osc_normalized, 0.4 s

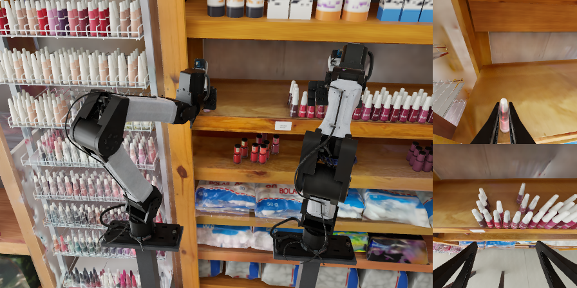R 278 -268 319, 85 3 -53, 2 -100 -2, 95. L 372 98 283, 98 -10 -17, -10 -100 1, 16. Camera -695 -38 749, 85 8 -53, 9 -100 0

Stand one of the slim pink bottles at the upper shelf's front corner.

[0.000, 0.000, 0.000, 0.000, 0.000, 0.000, -1.00, -0.006, 0.000, -0.006, 0.013, 0.016, 0.001, 0.31]
